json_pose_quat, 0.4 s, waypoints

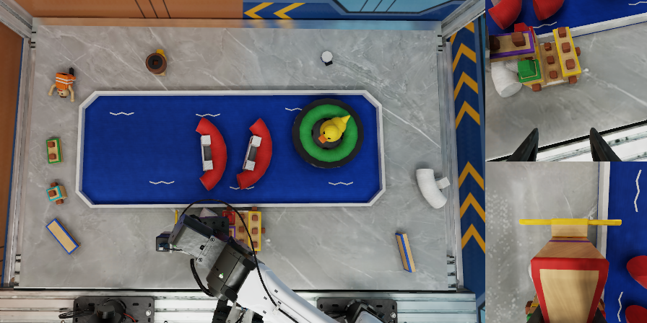R 207 69 94, 9 29 -95, 100 -1 9, 31. L 80 -15 100, 64 -13 -76, -22 -98 -1, 52. Camera 301 -10 860, 10 -1 -100, 1 -100 1
{"right": {"position": [0.207, 0.069, 0.094], "rotation": [0.072, -0.699, -0.699, -0.136], "gripper": 0.031}, "left": {"position": [0.080, -0.015, 0.100], "rotation": [0.032, 0.931, -0.106, 0.348], "gripper": 0.052}}

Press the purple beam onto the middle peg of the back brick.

{"right": {"position": [0.205, 0.069, 0.076], "rotation": [0.072, -0.698, -0.700, -0.133], "gripper": 0.000}, "left": {"position": [0.080, -0.016, 0.100], "rotation": [0.031, 0.932, -0.104, 0.346], "gripper": 0.053}}
